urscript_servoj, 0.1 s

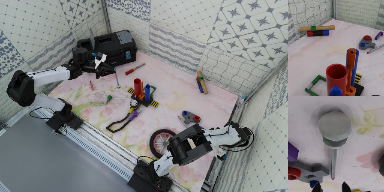R joints -39 105 79 -70 -30 77, 297 -433 103, 22 45 -87, -89 46 1, 35. L joints -3 66 37 11 55 16, 312 153 243, 49 -85 -17, -87 -50 0, 7. Camera -131 -339 964, 46 30 -84, 54 -84 0
servoj([-0.6760, 1.8324, 1.3793, -1.2245, -0.5217, 1.3508]) # right
rq_move(158) # right
servoj([-0.0541, 1.1508, 0.6425, 0.1948, 0.9675, 0.2861]) # left
rq_move(234) # left

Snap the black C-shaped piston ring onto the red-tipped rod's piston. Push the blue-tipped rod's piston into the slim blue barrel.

servoj([-0.6799, 1.8496, 1.3247, -1.1679, -0.5254, 1.3494]) # right
rq_move(255) # right
rq_move(255) # left
